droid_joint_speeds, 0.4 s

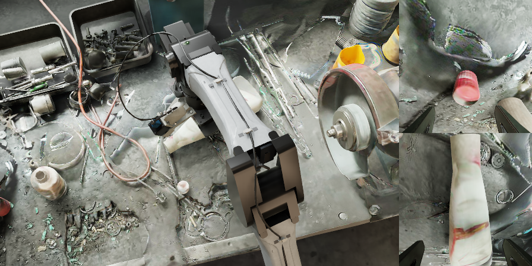R joints 11 133 122 -80 6 -99, 443 -174 90, 0 -11 -99, 94 34 -4, 92. L joints 9 113 89 -68 0 -37, 360 295 81, -3 0 -100, 72 -69 -2, 72. Camera 78 -76 903, 37 -9 -92, -23 -97 0

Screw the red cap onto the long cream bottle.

[-0.02, 0.12, 0.04, 0.07, 0.00, -0.14, 0.00, 0.05, 0.12, -0.05, 0.11, 0.12, 0.05, 0.21]
